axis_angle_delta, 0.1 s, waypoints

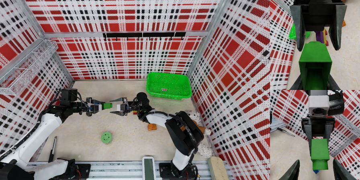R 289 69 243, -5 100 4, 81 2 58, 58. L 302 128 236, 35 -82 -46, -80 0 -60, 31. Camera -52 -69 805, 64 0 -77, -1 -100 -1

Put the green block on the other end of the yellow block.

right position: 0.3 0.1 0.7; rotation: 0.81 -0.59 0.01 0.7; gripper: 5.7
left position: 0.1 0.0 0.1; rotation: 0.67 0.49 -0.55 0.8; gripper: 0.0
